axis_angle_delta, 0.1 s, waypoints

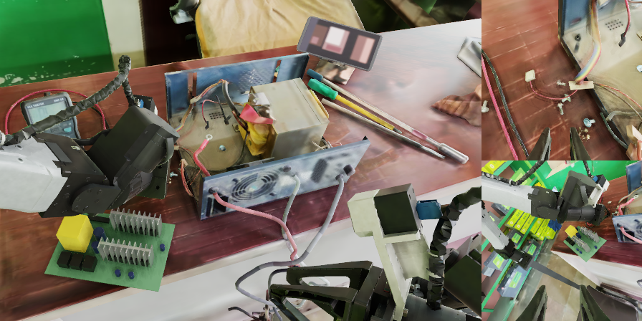R 6 -109 238, 64 68 -36, 47 -71 -53, 34. L 306 -4 38, 63 -28 -72, -36 -93 5, 21. Camera -81 3 573, 55 -25 -80, -26 -96 12

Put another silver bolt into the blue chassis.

right position: 0.0 0.0 0.0; rotation: -0.52 -0.21 -0.83 0.2; gripper: 3.5
left position: 2.2 -1.0 -1.6; rotation: -0.59 0.17 0.79 0.6; gripper: 2.1
